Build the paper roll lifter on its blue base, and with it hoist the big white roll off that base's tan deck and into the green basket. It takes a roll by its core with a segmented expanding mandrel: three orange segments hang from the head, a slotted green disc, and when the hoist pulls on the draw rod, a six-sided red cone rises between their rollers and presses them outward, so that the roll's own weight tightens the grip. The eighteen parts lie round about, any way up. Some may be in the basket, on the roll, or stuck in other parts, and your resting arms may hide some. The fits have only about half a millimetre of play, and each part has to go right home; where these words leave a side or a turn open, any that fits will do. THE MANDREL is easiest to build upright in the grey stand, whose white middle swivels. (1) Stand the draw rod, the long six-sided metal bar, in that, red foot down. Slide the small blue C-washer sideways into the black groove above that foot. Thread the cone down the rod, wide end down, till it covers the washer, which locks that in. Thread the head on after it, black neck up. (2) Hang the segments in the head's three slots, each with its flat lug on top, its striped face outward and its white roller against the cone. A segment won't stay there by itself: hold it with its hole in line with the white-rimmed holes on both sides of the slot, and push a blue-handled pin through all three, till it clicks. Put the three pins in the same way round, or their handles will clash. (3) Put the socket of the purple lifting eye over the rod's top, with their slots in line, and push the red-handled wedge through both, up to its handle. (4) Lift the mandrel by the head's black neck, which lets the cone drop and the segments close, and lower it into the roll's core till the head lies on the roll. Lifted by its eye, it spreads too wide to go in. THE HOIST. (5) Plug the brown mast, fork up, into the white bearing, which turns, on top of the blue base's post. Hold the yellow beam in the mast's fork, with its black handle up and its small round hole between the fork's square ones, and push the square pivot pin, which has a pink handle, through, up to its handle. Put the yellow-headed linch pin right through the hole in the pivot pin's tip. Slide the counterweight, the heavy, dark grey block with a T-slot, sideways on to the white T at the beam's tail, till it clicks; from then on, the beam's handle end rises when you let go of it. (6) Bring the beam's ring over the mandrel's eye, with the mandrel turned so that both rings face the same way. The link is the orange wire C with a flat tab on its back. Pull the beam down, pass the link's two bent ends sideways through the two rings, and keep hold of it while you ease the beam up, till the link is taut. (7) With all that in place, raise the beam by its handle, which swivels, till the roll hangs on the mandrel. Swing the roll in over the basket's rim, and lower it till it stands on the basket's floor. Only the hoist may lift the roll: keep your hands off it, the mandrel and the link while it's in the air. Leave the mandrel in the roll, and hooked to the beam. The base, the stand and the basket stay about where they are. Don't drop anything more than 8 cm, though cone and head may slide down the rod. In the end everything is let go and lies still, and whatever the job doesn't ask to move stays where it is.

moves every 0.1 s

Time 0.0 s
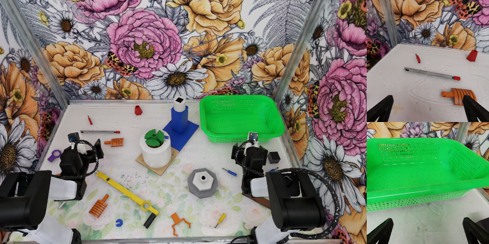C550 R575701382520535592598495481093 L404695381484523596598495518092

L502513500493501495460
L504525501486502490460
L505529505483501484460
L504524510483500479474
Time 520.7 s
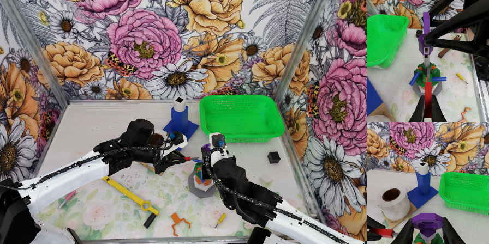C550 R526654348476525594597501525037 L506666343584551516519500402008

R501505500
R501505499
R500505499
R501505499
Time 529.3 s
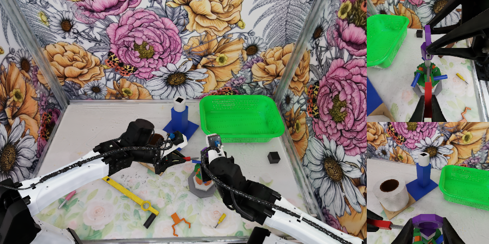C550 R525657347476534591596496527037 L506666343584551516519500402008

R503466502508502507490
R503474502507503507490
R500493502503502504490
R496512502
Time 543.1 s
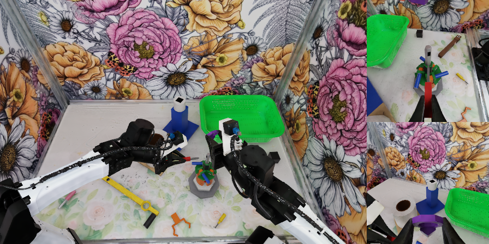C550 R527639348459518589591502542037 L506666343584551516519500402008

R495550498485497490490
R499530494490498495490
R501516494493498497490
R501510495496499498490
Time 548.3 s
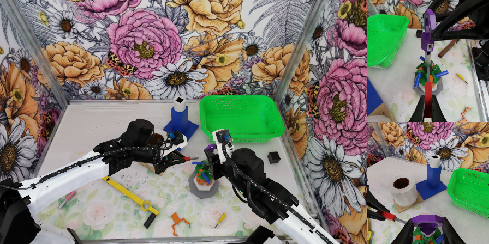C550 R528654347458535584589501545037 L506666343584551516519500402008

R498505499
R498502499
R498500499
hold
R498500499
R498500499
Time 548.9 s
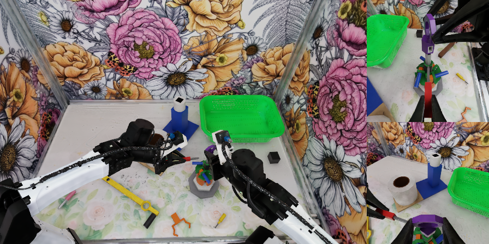C550 R527655347457536583589501546037 L506666343584551516519500402008

hold
hold
R499500500
R498501500501499501490
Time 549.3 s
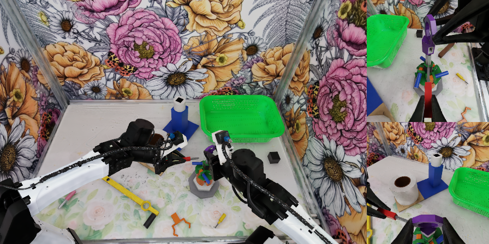C550 R527655347456535583588501547037 L506666343584551516519500402008

R498503500
R498505500
R499504500
R498506500
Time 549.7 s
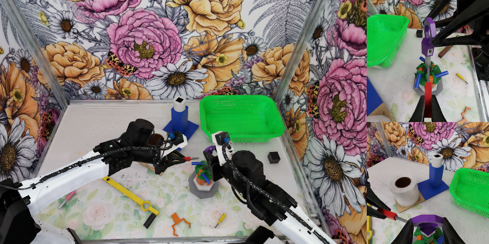C550 R527656347455534583588501547037 L506666343584551516519500402008

R499509500
R499511499
R500511499498500499490
R499511500497500498490
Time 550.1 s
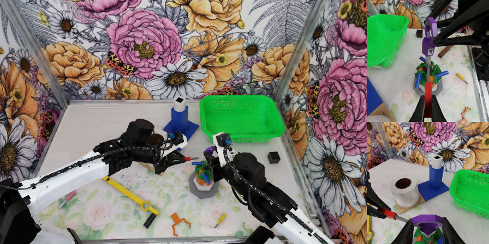C550 R527656346455531583588502547037 L506666343584551516519500402008

R500511500497500498490
R499511500497500498490
R499511500497500498490
R499511500497500498490
R499511500497500498490
R499510500497500498490
R500500500500500500490
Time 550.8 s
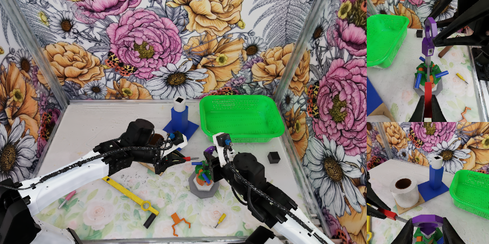C550 R527656346455531584588502547037 L506666343584551516519500402008

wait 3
R499502500
R499503500
R499504500
R500505500499500499490
R500507500
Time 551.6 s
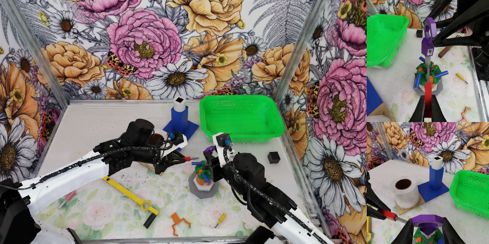C550 R527656347455530584588502547037 L506666343584551516519500402008

R500508500498500498490
R500509500497501498490
R500510500497501498490
R500512500497501498490
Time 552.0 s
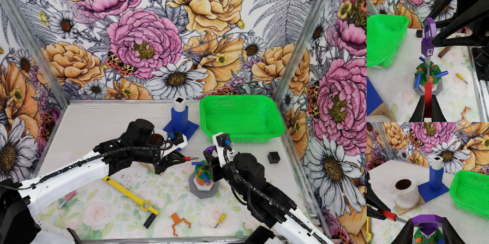C550 R527656347455530584588502547037 L506666343584551516519500402008

R500513501496501498490
R500514501496501497490
R500516500495500497490
R500516500495500497490
R500515500495500497490
R499515500495500497490
R499515499495500497490
R499515499495500497490
R500515500495500497490
R500515500495500497490
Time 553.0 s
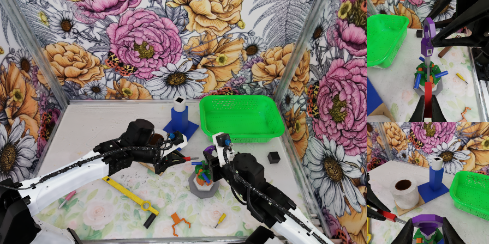C550 R527656347455530584588502547037 L506666343584551516519500402008

R500515500495500497490
R501503499497500498490
R501490498499500499490
R501487497
R501484497
R511482502500506499490
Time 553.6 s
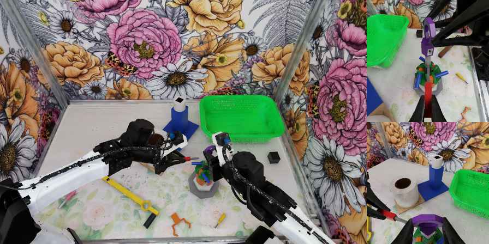C550 R527656347455532583588501547037 L506666343584551516519500402008

R518480505501511499490
R519481506502512499490
R515482503501513499490
R513482501501515499490
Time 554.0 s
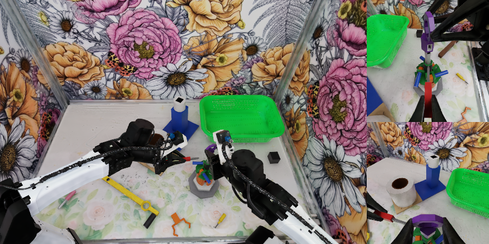C550 R528655347459534584590500544037 L506666343584551516519500402008

R514481501501518499490
R515481501501518500490
R515480501501518501490
R515479501502518502490
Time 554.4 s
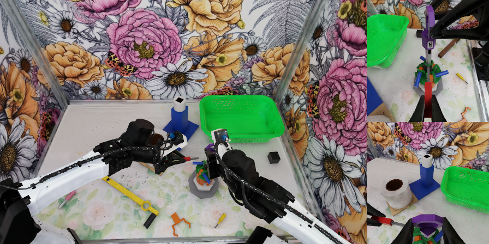C550 R528653347470536588594498533037 L506666343584551516519500402008

R511481500502515502490
R507484500501511503490
R504486499501507503490
R501487499501505504490
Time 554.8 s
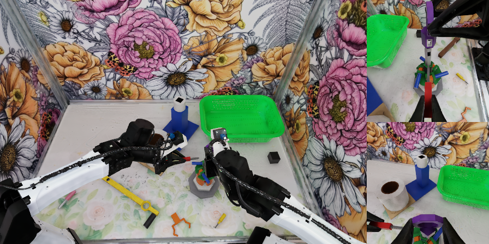C550 R528652347476537590596499526037 L506666343584551516519500402008

R499487498501503504490
R500486498501503504490
R502486498502503503490
R503486499502503503490
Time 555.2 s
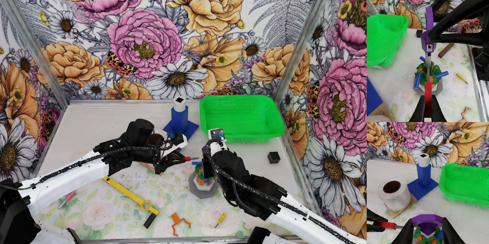C550 R526653347476538589596500526037 L506666343584551516519500402008

R505485499502503502490
R505485500502503502490
R505485500502503502490
R504488500502502502490
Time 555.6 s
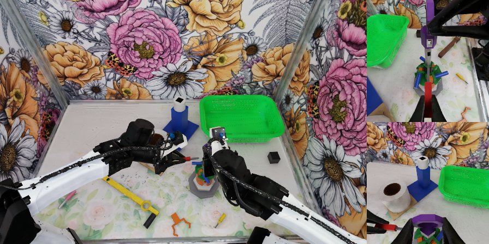C550 R526651347476537590597501525037 L506666343584551516519500402008

R503494499
R502498499
R501498499
R501498499
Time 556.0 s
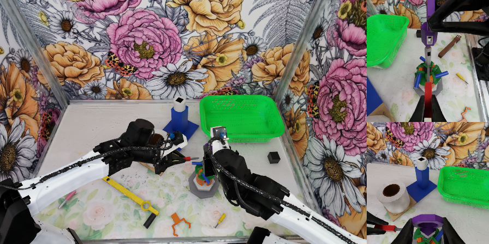C550 R527650347477536590597501524037 L506666343584551516519500402008

R501498500
hold
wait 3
R497500500500497501490
R494500499500494501490
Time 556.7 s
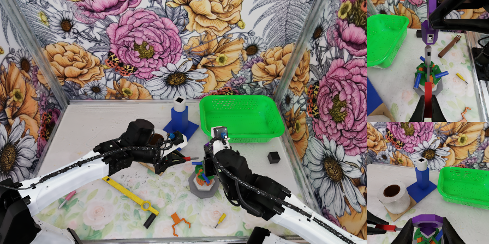C550 R527649346476536590597501525037 L506666343584551516519500402008

R493501499500493501490
R494502499500493500490
R494503500501493500490
R494505500501493500490
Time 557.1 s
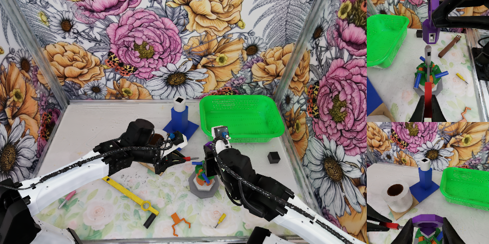C550 R527649346473536589596502528037 L506666343584551516519500402008

R494506500501493500490
R493508500500493499490
R493508501500493499490
R493508501500492499490
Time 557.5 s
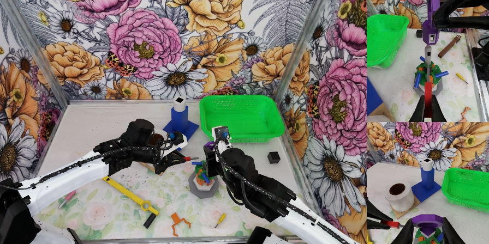C550 R527649346469535588595502532037 L506666343584551516519500402008

R494508500500492499490
R493507499501492500490
R495507500501494499490
R498509502501496499490
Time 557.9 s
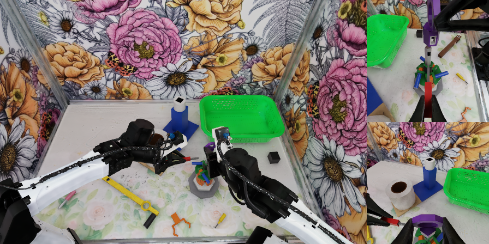C550 R527650346466535587593502536037 L506666343584551516519500402008

R498507503
R497506502
R495505501
R495505501
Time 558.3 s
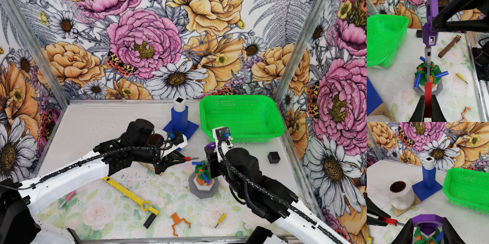C550 R528650346466535587593501536037 L506666343584551516519500402008

R496505501
R496505501
R497503501
R497501500
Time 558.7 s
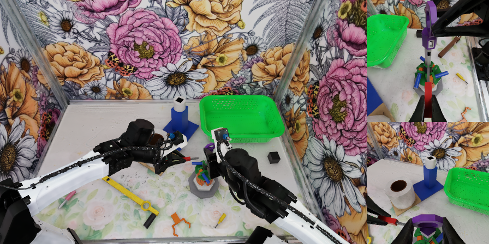C550 R527652346464535586593501538037 L506666343584551516519500402008

hold
hold
hold
hold
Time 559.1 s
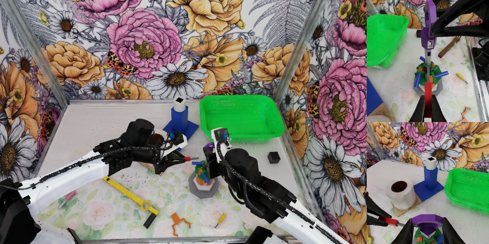C550 R527651347464535587592501538037 L506666343584551516519500402008

R500501500
R501502501
R501503501
R500503501
R500503501
R500502501
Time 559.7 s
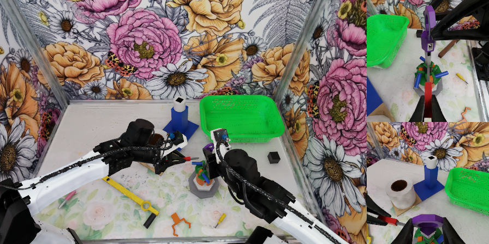C550 R526653347464535586592501539037 L506666343584551516519500402008

R500503501
R501504500
R501505500
R501507500500501499490
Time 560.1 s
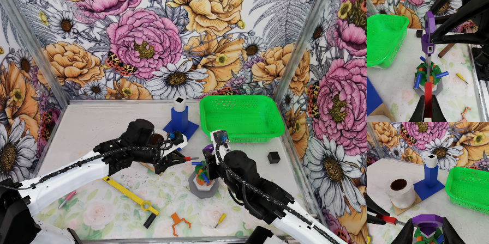C550 R526654347464535586592501539037 L506666343584551516519500402008

R501504500
R501502500
R502500501
R502500501
R502500501
R502500501
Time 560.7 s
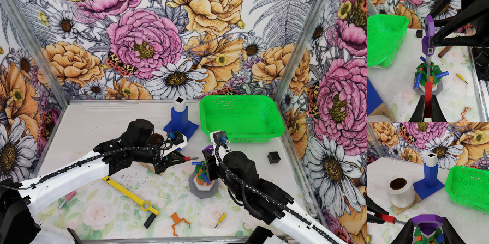C550 R526655347464536586592501538037 L506666343584551516519500402008

R502500501
hold
hold
R500500501500500501490
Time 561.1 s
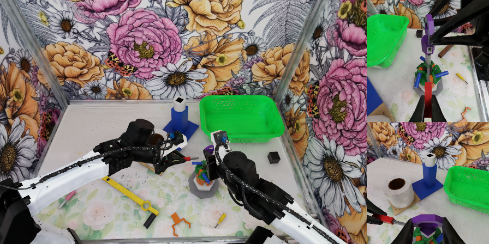C550 R527655347465535587593500537037 L506666343584551516519500402008

R499501501
R498503501501500502490
R499505500
R499507500
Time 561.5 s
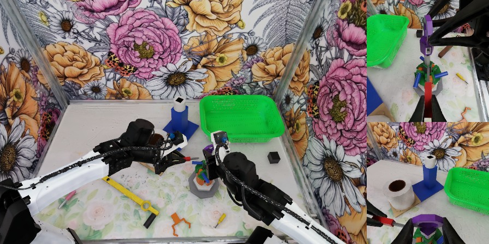C550 R527655347465533587593501537037 L506666343584551516519500402008

R500509499
R500512500
R501513499497500498490
R502514499497500497490
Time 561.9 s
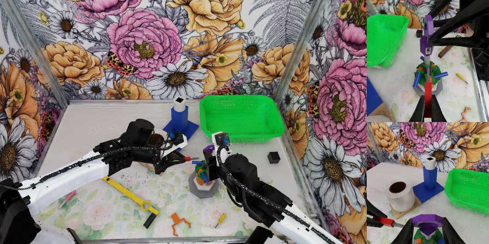C550 R527655347464531588593502537037 L506666343584551516519500402008

R502514499496500497490
R502514499496500497490
R502514499496500497490
R501514499496500497490
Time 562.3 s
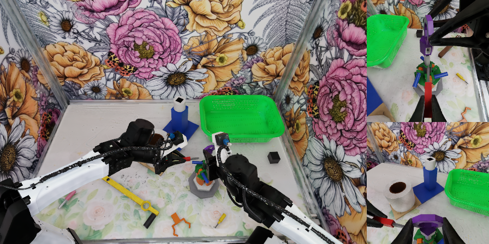C550 R527655347464530588593503537037 L506666343584551516519500402008

R501514499496500496490
R502514499496500496490
R502513499496500496490
R502513499496500496490
R501513498496500497490
R501513498496500497490
R500500500500500500490
R500500500
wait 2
R500502500
R500504501499500499490
R500505501
